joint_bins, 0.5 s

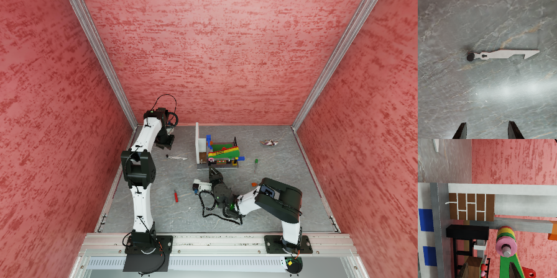R joints 63 113 41 64 47 -85, 311 33 126, 96 27 -10, 9 4 100, 37. L joints -3 126 122 -83 0 8, 437 279 144, 7 0 -100, -20 -98 -1, 37. Camera -126 56 892, 64 -1 -77, 0 -100 1

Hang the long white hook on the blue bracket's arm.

138 97 130 40 131 164 103 136 169 165 126 129 130 98
